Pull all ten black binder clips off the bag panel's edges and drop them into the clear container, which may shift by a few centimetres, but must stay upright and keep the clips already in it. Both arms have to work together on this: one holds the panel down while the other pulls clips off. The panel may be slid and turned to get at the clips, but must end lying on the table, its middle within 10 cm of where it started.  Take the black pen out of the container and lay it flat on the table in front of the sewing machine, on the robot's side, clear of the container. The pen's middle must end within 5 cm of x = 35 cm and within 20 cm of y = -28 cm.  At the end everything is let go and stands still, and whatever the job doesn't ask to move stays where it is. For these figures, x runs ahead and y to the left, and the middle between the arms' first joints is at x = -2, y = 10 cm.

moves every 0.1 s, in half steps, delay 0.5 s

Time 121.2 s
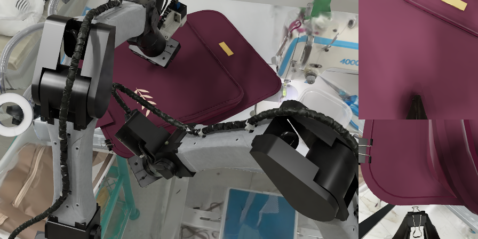C555 R483707366474587543585499553018 L493690427525590536581501442000

R680412540514492499500 L494518479489500504500
R683418523512488498500 L494518479489500504500
R684424510510484498500 L494518479489500504500
R682438492505482495500 L494518479489500504500
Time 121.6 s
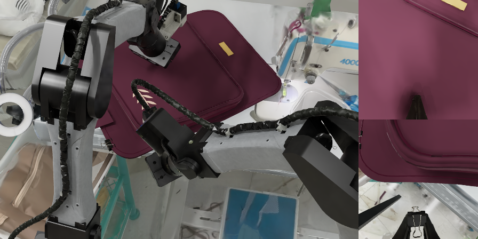C555 R499700369473585545586500551018 L493690427525590536581501442000

R676452479501480494500 L494518479489500504500
R657470469495476495500 L494518479489500504500
R641486462491474496500 L494518479489500504500
R617500463487474497500 L494518479489500504500
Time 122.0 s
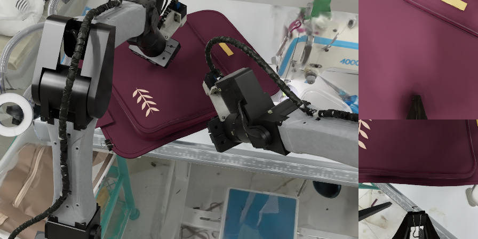C555 R529683381471578556588498548018 L493690427525590536581501442000

R596498470487474499500 L494518479489500504500
R565514480484474501500 L494518479489500504500
R547542482478476501500 L494518479489500504500
R521566481472480502500 L494518479489500504500
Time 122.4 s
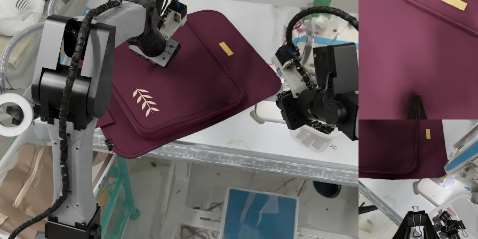C555 R560673384472575560587494549018 L493690427525590536581501442000

R506570480472486502500 L494518479489500504500
R495546478478490503500 L494518479489500504500
R495524475484494503500 L494518479489500504500
R494506473491498504500 L494518479489500504500
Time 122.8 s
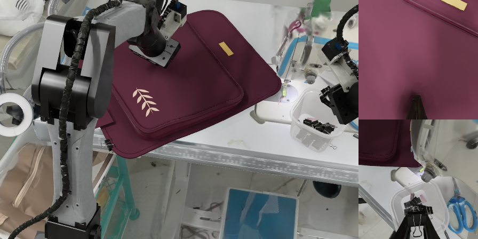C555 R577673387470577557583492555018 L493690427525590536581501442000

R494504473491500504500 L494518479489500504500
R494504473489500504500 L494518479489500504500
R492504473489500504500 L494518479489500504500
R495504475491500504500 L494518479489500504500
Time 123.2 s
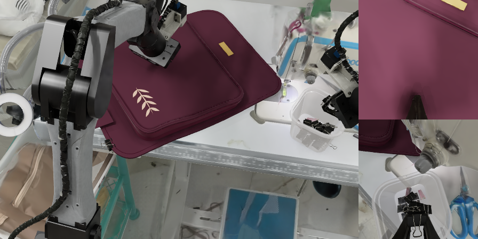C555 R579681387468581548579496561018 L493690427525590536581501442000

R496500480495500503500 L494518479489500504500
R498498488 L494518479489500504500
R496498493 L494518479489500504500
R497500495 L494518479489500504500
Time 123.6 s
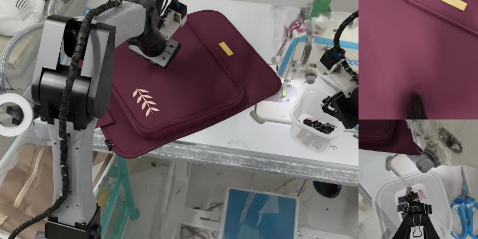C555 R578682386467582547579497561018 L493690427525590536581501442000

R497502496 L494518479489500504500
R499504496 L494518479489500504500
R499504496 L494518479489500504500
R500504498 L494518479489500504500
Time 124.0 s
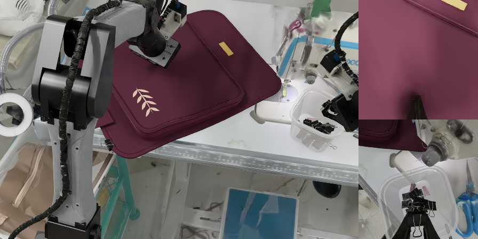C555 R578681384466583545579499561018 L493690427525590536581501442000

L494518479489500504500
L494518479489500504500
L494518479489500504500
R497518505 L494498479489500504500
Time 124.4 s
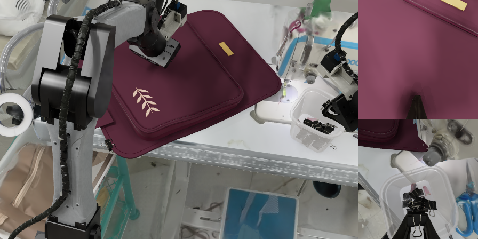C555 R578681384466583545579500561018 L493690427525590536581501442000

R494536509 L494478479489500504500
R493544514 L494454479489500504500
R496546519 L494436479489498504500
R496538519500502500516 L476424456489504506514
R497528517500504500516 L465412440493508506507
R501512512500504500511 L447408423501516504510
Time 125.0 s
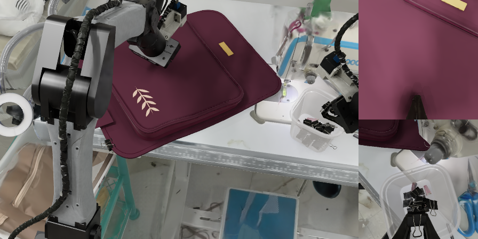C555 R578683383466583544579500561018 L493689427525590535581501442000

R502502508 L433408406507522503505
R504480501 L415436389507526503516
R509460496 L414460385507532503511
R507426494507504503500 L417490387507536503517
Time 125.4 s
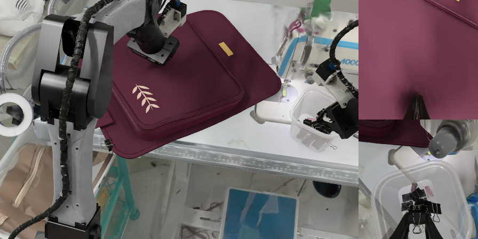C555 R577687384466583545579500561033 L492686420522595524580497440010

R502398500518504506500 L418506391507538503512
R472398504520506508495 L422522402509540504516
R443410512519508510495 L426532411511540504510
R405438526510512508490 L436540430513538503506
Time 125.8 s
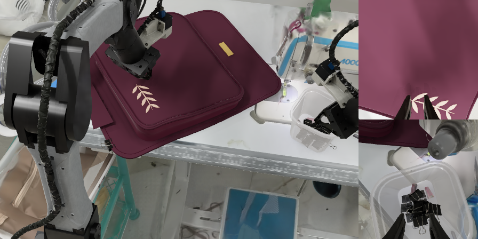C555 R577687384465583544579501561033 L478680401521596518574496433024

R382456541506516507490 L442544449517536505500
R366476563502524502490 L454538475521532504500
R364488582502530498490 L461534492523528503500
R359510599496534493491 L475510516525520503500
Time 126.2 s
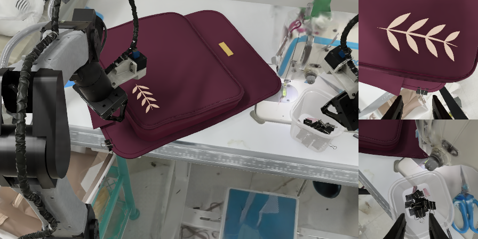C555 R574672383464577552580497560029 L464689379521597507563492423045

R361524605492536491493 L484490530523514503500
R365534606490538490495 L492478539523508503500
R368538601490536490495 L493476536521504502500
R382548588488534490500 L494476532519502502500
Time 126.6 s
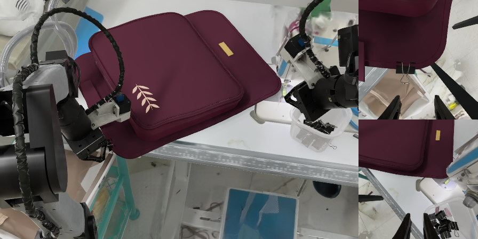C555 R549668386461577551579499561014 L456700366522598502553490416045

R393558576485530489500 L494476530516500501500
R421564560485526489500 L495478526515500501500
R437566550485522489500 L496482521510500500500
R473564528489518488500 L499486516506500501500
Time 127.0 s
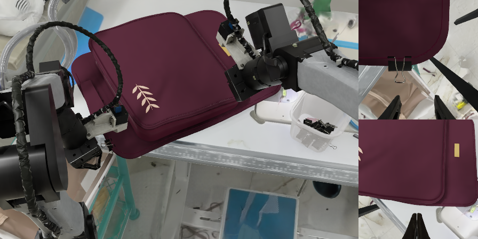C555 R521673400467581548583501555000 L454702366521598504548493413045

R495560515494514489500 L500492510
R511556504498512490500 L501496504
R509554506500510492500
R507554505501508494500
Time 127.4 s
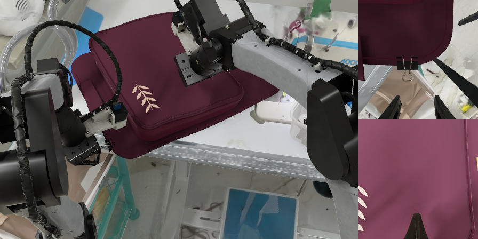C555 R503681411473585544587503548000 L454700369521597509547498412045

R502544508505506495500
R504542507503506495500
R505538505503506493500
R505534505501506494500
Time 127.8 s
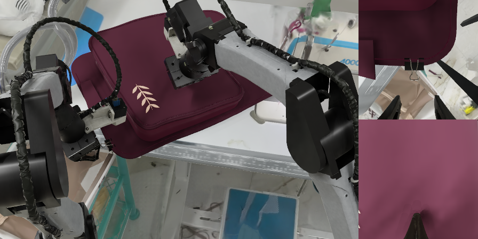C555 R502688411476588541589503545000 L454699370521597510547499412045

R507534503500506492500
R507534503500506492500
R506536501500506492500
R508534500498504492500
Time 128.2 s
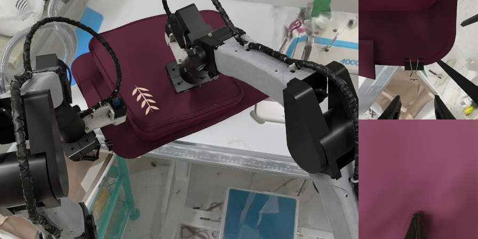C555 R502689411475587543589503545000 L454699370520597510547500412045

R508532500496504493500
R508530498497502495500
R508528498495502495500
R508528498495502495500
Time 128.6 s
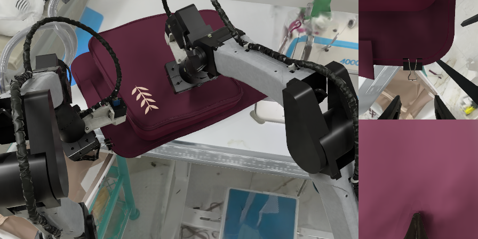C555 R502689412476586545590502544000 L454699370520597511547500412045

R507524496495500495500
R505522495495500495500
R505522495495500497500
R505522495493500497500
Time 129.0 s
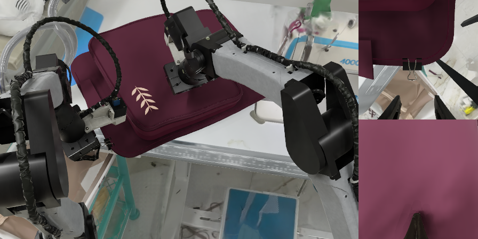C555 R501690412477586546590501543000 L454699370520597511548499412045

R507522494493500497500
R505522495493500497500
R505522493493500497500
R505522493493500497500
R505522493493500495500
R505522493493500495500
R505522495493500497500
R507522494493500497500
R505522493493498497500
R505522493493498497500 L508506509
R505522493493498497500 L518512517
R505522493493498497500 L526520527
R505522493493498497500 L532528534
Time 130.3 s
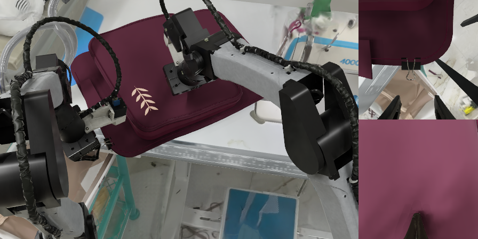C555 R501690412478586546590500543000 L454699370521597510548499412045

R505522493493498497500 L528530535
R505522493493498497500 L524526536
R505520493493498497500 L512526530504496501500
R505522493493498497500 L505528525504496501500
R505522493493498497500 L499528516
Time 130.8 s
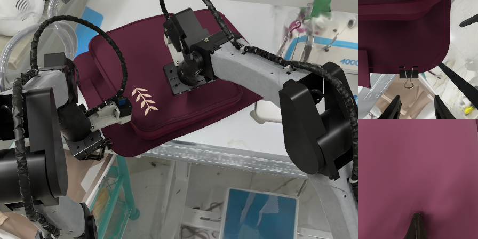C555 R501690412478586546590500543000 L458701372521597509546498411045

R505522493493498497500 L500526508
R505522493493498497500 L498522502500498502495
R505522493493498497500 L499522496498498500495
R505522493493498497500 L498522492496500501490
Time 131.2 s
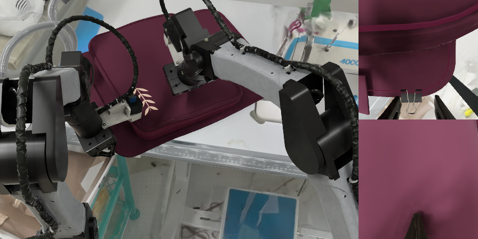C555 R501690412478586546590500543000 L461703375522597509547498412045

R505522493493498495500 L498522492496500501490
R505522493493498495500 L498522492496500501490
R505522493493498495500 L500522490496500501490
R504522491493498495500 L500520490496500501490
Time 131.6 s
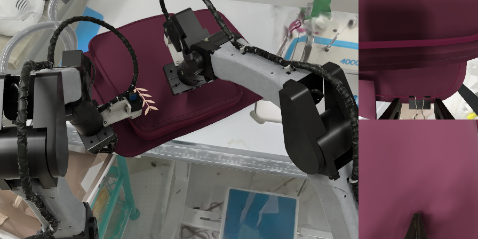C555 R501690412478586547590500543000 L461704377522597512548500412041

R506522491491498496500 L498518492496500501490
R506522491491498496500 L499512494496500503490
R506522491491498496500 L499512494496500503495
R506522489491498496500 L497512495496500503495
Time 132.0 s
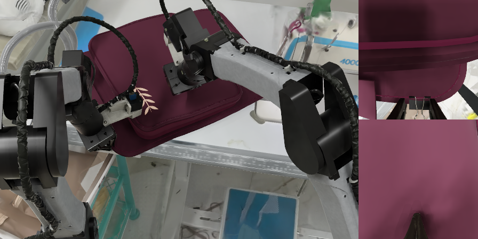C555 R501690413478585547591500543000 L462704377522597512548500412027

R506522489491498496500 L497512495496500503495
R506522489491498496500 L497512495496500503505
R506522489491498496500 L492508493
R506522489491498496500 L488504490
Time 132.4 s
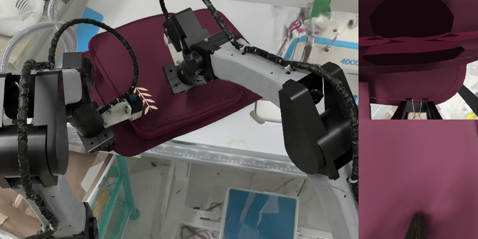C555 R501690413478585547591500543000 L462705377522597512548500412024

R506522489491498496500 L478502484
R506522489491498496500 L473502477
R506522489491498496500 L461500471
R506522489491498496500 L452496467497502505500
R508522488491498496500 L447496464495502507500
R508524488491498496500 L461488469497504505500
R508522488491498496500 L477486480501506504500
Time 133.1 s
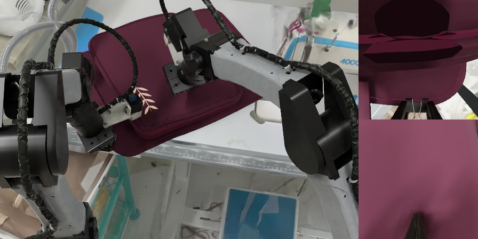C555 R501690413478585547591500543000 L461705377524596512548499412024

R508522488491498496500 L489486486500506502500
R508522488491498496500 L496490489500506502500
R508522488491498496500 L498490490
R508522488491498496500 L496490491
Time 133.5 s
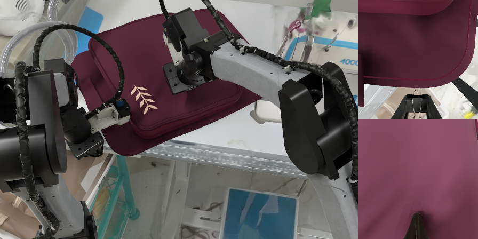C555 R501690413478585548590500543000 L454706374522597511550498413024

R508522488491498496500 L496490491
R508522488491498496500 L496490493
R508522488491498496500 L499494494
R508522488491498496500 L499498496
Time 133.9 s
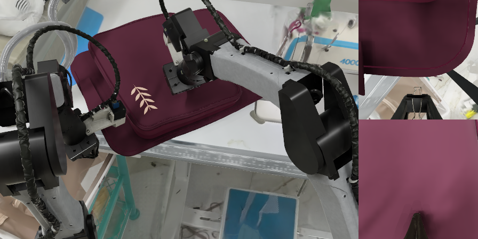C555 R501690413478585548590500543000 L453706373522597511549499413024

R508522488491498496500
R508522488491498496500
R508522488491498496500
R508522488491498496500
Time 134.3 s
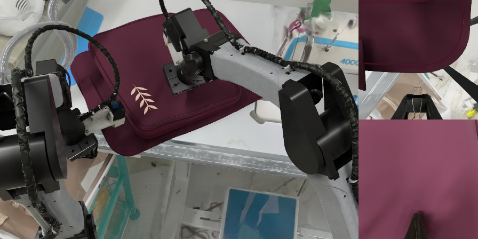C555 R501690413478585548590500543000 L453704372521597511548499412024

R508502488491498496500
R508482488491498496500
R508458488491498496500 L511474506502500500500
R508440488491498498500 L525448511506500499500
R522420471493500497500 L543420522508500498500
R536398458496502501500 L558402531510498498500
R557380439501506504500 L576400531508496498500
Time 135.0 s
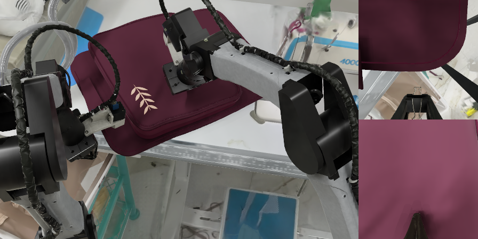C555 R501689413478585547591500543000 L453704372521597510547499412024

R574362425506510507500 L585406527506494501500
R588356414513514512500 L603418525504492501500
R594360413517516515500 L612428527507490503500
R602382403519518512508 L627444532511490502500
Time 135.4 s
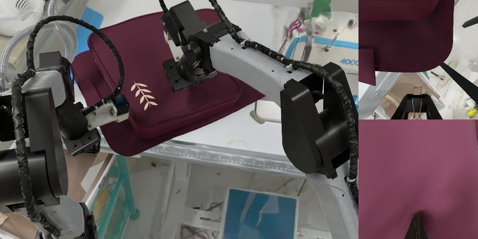C555 R503688410482589542591498542000 L458695374521597515545504411024

R604400402519518512508 L639458538515490503500
R607416398519518512523 L654474541516490501500
R609424395521520514519 L668480548520490500500
R611434395521520512528 L681480552525490495500
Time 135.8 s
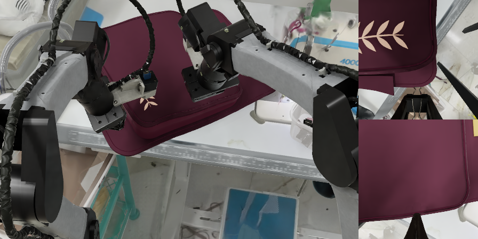C555 R518679393487592537593498538000 L475681378522596518540508409024

R610440393519520512518 L689478554529492490500
R605450396517518511526 L696480549530494486500
R604462394514518509518 L699480544529498482500
R592470401512514508527 L700480538526498478500
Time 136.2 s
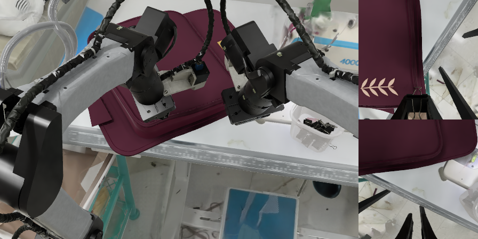C555 R537674373491592538596497529023 L499677380520596522535514407024

R585474407511512506518 L697480532522500477500
R565478423509506504526 L687482526517500474500
R551480434507502505518 L678488520511500473500
R524480458507496505510 L652498515502498473500
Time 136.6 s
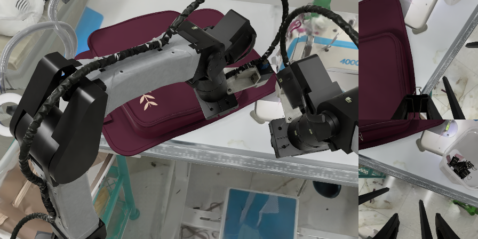C555 R556671355494590542598498518058 L529676383523593530530522407024

R504478479509492506500 L635506512495498475500
R492478491509490506500 L604520507487496476500
R489476498512492508500 L581530505479494476500
R490474500514494507500 L546542494472492481500
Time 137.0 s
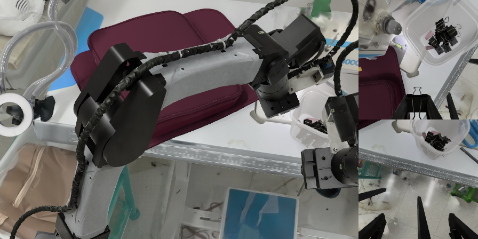C555 R570670342499590544600498507092 L558674384533588534528526407024

R488472502514494507500 L527544492468490482500
R491476504514494507500 L518530498477490487500
R495480503509496506500 L516520501485492489500
R495486505507498503500 L518520500492496491500
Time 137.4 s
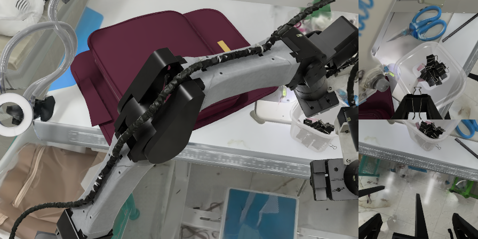C555 R572671339499591542600497508093 L574677385540586531530520407024

R497490507 L518520498495498495500
R499492506 L516520501
R501492506 L517518503
R501494506 L517516503
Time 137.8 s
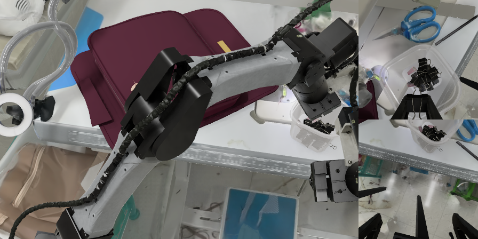C555 R571669338495588546599500510093 L574680384543587522534507406024

R499494506 L513510503
R499496504 L509502502
L506496501
L504494499
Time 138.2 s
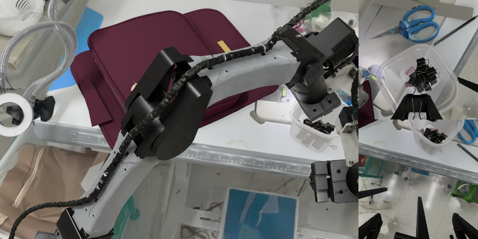C555 R570668338495588547599500511093 L575681384544587521535505406024

L502494500
L500496500
hold
L500496500
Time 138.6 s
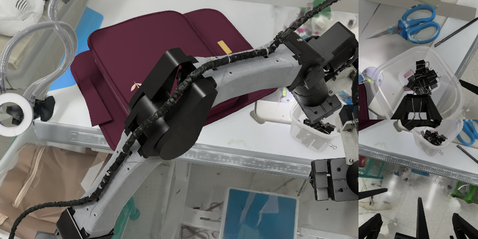C555 R570668339495588547599500511093 L576683384545587521536504407024

hold
hold
hold
hold
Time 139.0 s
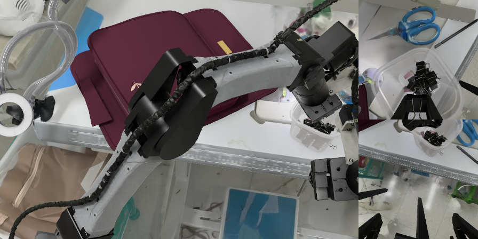C555 R570668339495588548599500511093 L576683385545587521536504407024

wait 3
L504514501
L507534503
L509544504
L509558506
L505556503498500502516
L502546502498500502516
L498524498500500502511
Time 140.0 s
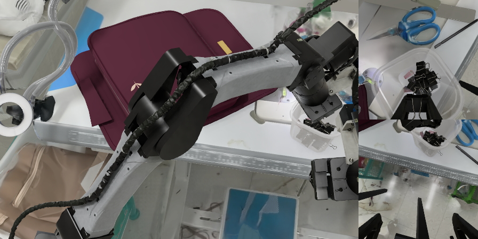C555 R570668339495588548599500510093 L577683385546587521536504407024

L496510499
L489488494
L484464493
L474426485501494504500
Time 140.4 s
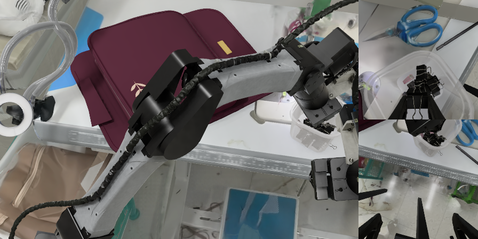C555 R570668339495588548599500510093 L578688386546586521536504407039

L467384480503488504500
L443360479507478503500
L419354476507470503500
L383376478503462504500
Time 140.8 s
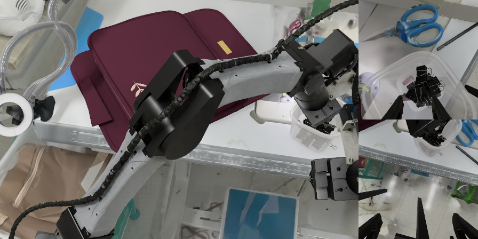C555 R570668339495588548599500510093 L578688385545587521536504407039

L357408479500454508500
L332446480494450511508
L322460489492444512508
L309468495491440508514
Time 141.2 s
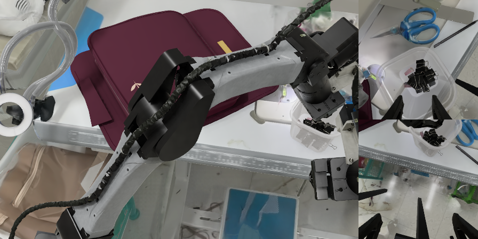C555 R570668339495588548599500510093 L574673383543587524541505409039

L307468496493440506510
L306474492495440503515
L310480489495442503510
L317490487493444504515
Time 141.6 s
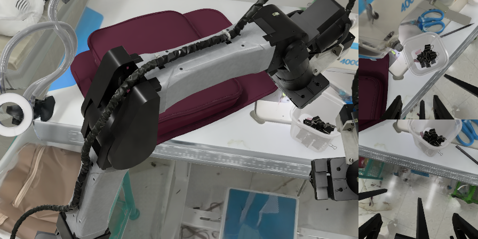C555 R570668339495588548599500510093 L553659378536588531558505419046

L324496488491448504510
L340502487491454504514
L354506484491458504510
L381510480491468504515
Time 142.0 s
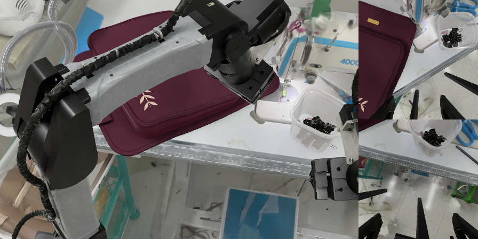C555 R570668339495588548599500510093 L525653378527589538579502439065

L402512480490474502510
L439514480492486502505
L465516481493494504500
L486514482495500503500
